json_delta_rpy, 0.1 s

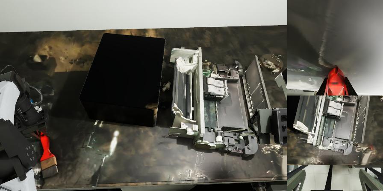R 275 -275 302, 48 0 -88, 0 -100 0, 92. L 385 390 16, -30 -13 -95, 38 -92 0, 26. Camera 100 24 699, 55 -2 -83, -4 -100 0

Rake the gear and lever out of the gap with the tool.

{"left": {"position": {"x": -1.6, "y": -5.8, "z": 24.8}, "rotation": {"roll": 0.9, "pitch": -3.1, "yaw": -0.9}, "grip": 0.00}}
